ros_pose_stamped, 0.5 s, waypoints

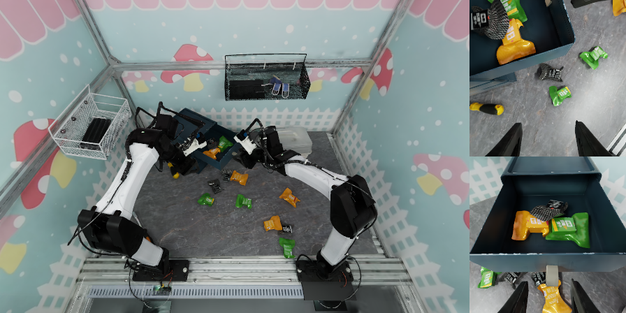R 405 15 204, 47 72 -51, 84 -55 -1, 44. L 315 193 250, 28 -37 -89, -78 -62 1, 55. Camera -136 30 859, 63 0 -78, 0 -100 0
right_pose: {position: {x: 0.4047, y: 0.0146, z: 0.2045}, orientation: {x: -0.765, y: -0.410, z: -0.434, w: 0.241}}
right_gripper: {position: 0.0439}
left_pose: {position: {x: 0.3153, y: 0.1927, z: 0.2496}, orientation: {x: 0.874, y: -0.423, z: 0.213, w: 0.107}}
left_gripper: {position: 0.0553}

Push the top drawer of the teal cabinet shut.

right_pose: {position: {x: 0.4090, y: 0.0149, z: 0.1958}, orientation: {x: -0.752, y: -0.405, z: -0.456, w: 0.250}}
right_gripper: {position: 0.0444}
left_pose: {position: {x: 0.3152, y: 0.1924, z: 0.2497}, orientation: {x: 0.874, y: -0.423, z: 0.213, w: 0.107}}
left_gripper: {position: 0.0557}
